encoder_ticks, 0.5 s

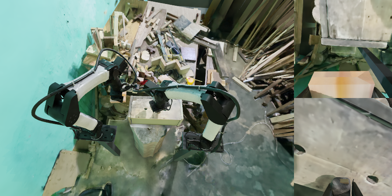R joints 58 102 64 -50 0 31, 164 -32 170, 2 4 -100, 46 -89 -2, 23. L joints -24 80 58 -64 9 64, 207 179 237, 0 -17 -99, -100 -3 1, 73. Camera -199 13 1020, 45 3 -89, 9 -100 2
2711,3210,2780,1474,2052,2405,23,1772,2955,2703,1316,2153,2778,73

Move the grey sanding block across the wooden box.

2709,3190,2780,1469,2050,2404,18,1772,2955,2703,1316,2153,2778,57
